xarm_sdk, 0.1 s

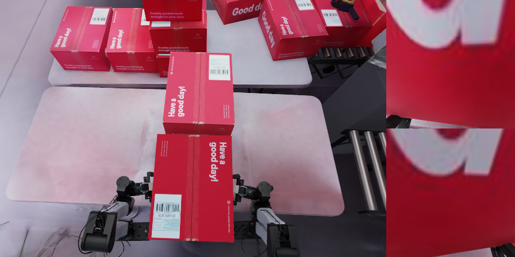R 185 -149 160, 23 97 -3, 96 -22 17, 95. L 195 128 155, 14 -99 -5, -98 -13 -18, 95. Camera -17 0 1248, 42 -1 -91, -1 -100 1
right.set_servo_cartesian([185.3, -148.8, 160.5, 99.6, -80.0, 157.3])
right.set_gripper_position(850)
left.set_servo_cartesian([195.3, 127.8, 155.4, -104.2, -79.1, -158.2])
left.set_gripper_position(850)

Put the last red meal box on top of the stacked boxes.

right.set_servo_cartesian([193.1, -145.5, 195.2, 88.2, -72.5, 170.1])
right.set_gripper_position(848)
left.set_servo_cartesian([203.5, 124.9, 193.1, -90.5, -74.9, -172.8])
